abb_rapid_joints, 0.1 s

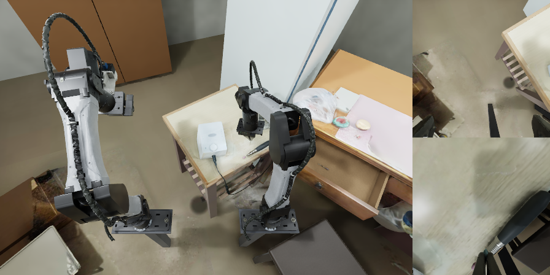R joints 12 107 78 -65 11 31, 322 -192 63, -3 -19 -98, -31 -93 19, 4. L joints 14 76 98 -83 5 12, 274 283 308, 48 3 -88, 2 -100 -3, 93. Camera -171 6 835, 54 -1 -84, 0 -100 1
T_ROB_R: MoveAbsJ [12.2,107.1,77.7,-64.6,10.7,30.9], vmax, fine, tool0;
T_ROB_R: g_MoveTo 4.2;
T_ROB_L: MoveAbsJ [13.8,76.4,98.3,-83.3,5.0,12.1], vmax, fine, tool0;
T_ROB_L: g_MoveTo 93.0;

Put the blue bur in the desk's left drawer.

T_ROB_R: MoveAbsJ [2.7,94.9,73.7,-70.5,9.5,10.8], vmax, fine, tool0;
T_ROB_R: g_MoveTo 0.2;
T_ROB_L: g_MoveTo 93.2;
